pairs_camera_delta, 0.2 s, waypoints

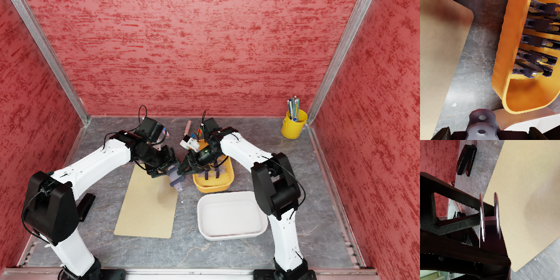R -102 115 857, -80 54 25, 46 30 84, 7. L -140 101 871, 43 41 81, 82 -54 -16, 59. Camera 888, 0 -63 -77

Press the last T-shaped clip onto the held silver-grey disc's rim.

R: position x=+0 y=-3 z=+3 rotation rx=+1.7 ry=+0.4 rz=+0.1 grip=-7 | L: position x=+2 y=+10 z=-3 rotation rx=-2.4 ry=+0.7 rz=+0.9 grip=-41
